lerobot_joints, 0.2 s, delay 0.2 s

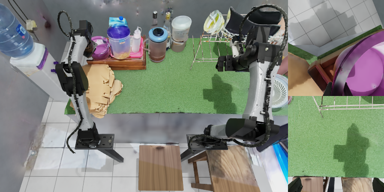R joints -13 76 97 -83 -6 -11, 277 -356 307, 48 0 -88, -1 -100 0, 93. L joints 3 125 119 -61 -13 -57, 512 374 153, 38 24 -90, 84 -49 22, 15. Camera -187 14 901, 47 2 -88, 1 -100 -2
{"right_j1.pos": -13.1, "right_j2.pos": 76.5, "right_j3.pos": 97.2, "right_j4.pos": -82.5, "right_j5.pos": -5.8, "right_j6.pos": -10.6, "right_grip.pos": 100, "left_j1.pos": 2.8, "left_j2.pos": 124.9, "left_j3.pos": 119.1, "left_j4.pos": -60.8, "left_j5.pos": -12.7, "left_j6.pos": -56.5, "left_grip.pos": 16}

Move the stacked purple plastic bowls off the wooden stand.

{"right_j1.pos": -13.1, "right_j2.pos": 76.5, "right_j3.pos": 97.2, "right_j4.pos": -82.5, "right_j5.pos": -5.8, "right_j6.pos": -10.6, "right_grip.pos": 100, "left_j1.pos": 2.8, "left_j2.pos": 125.3, "left_j3.pos": 119.6, "left_j4.pos": -60.5, "left_j5.pos": -12.9, "left_j6.pos": -56.9, "left_grip.pos": 9}
